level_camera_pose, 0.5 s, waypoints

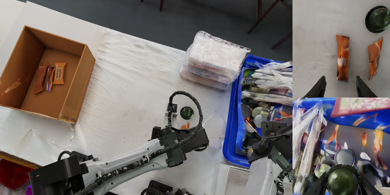R 436 663 37, 60 74 30, 9 31 -95, 52. L 68 705 28, 3 97 23, 99 1 -16, 50. Camera 775, 0 97 23, 100 0 0
R609666259560574530509531405052 L517676257503597523599501484050

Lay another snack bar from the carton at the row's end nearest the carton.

R593655263548580535535519408048 L491662270503597526599501486050
